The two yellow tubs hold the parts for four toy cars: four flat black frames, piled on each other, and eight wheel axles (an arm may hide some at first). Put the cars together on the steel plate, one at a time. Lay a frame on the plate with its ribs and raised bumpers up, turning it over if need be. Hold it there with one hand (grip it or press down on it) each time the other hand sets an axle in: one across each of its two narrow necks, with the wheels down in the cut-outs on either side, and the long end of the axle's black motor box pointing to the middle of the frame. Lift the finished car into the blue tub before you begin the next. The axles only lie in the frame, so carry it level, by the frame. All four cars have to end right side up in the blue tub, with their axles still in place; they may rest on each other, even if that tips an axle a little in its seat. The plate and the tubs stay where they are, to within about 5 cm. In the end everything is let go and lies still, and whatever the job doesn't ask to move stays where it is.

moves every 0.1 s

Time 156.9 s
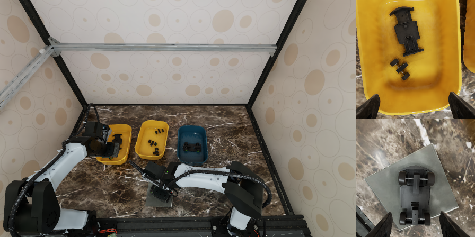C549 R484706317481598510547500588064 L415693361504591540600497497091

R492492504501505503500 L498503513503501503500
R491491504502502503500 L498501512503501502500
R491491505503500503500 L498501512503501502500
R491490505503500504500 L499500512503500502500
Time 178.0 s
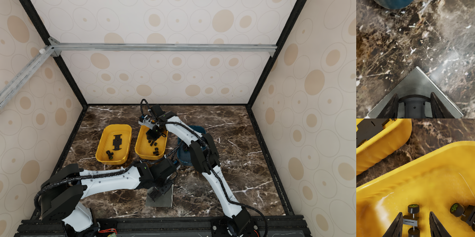C549 R461706391450585515547512587036 L489707327528592528571499430043

R500498501 L497502497
R500498501 L498501497
R500498501 L499500498
R500498501
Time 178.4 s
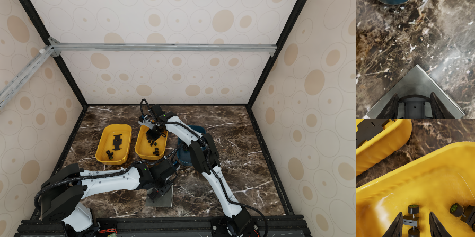C549 R461705391450585515547512587036 L488708327527592527571500430043

R500498501
R500498501
R500498501
R500498501
R499498501 L500499500
R498499500 L500500500
R497502499 L500504500
R495505498 L501506500
R494511498 L501510500
R495517496 L502513501
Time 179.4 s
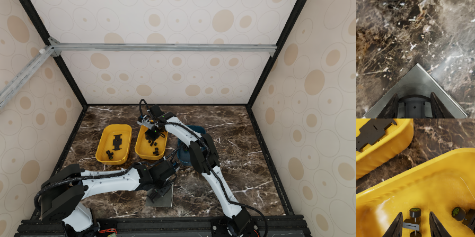C549 R459706390449585516547511588036 L488710326528592528571499430043

R498523496 L502515501
R499525497 L502516501
R500522499 L502512501
R499519500 L502509501
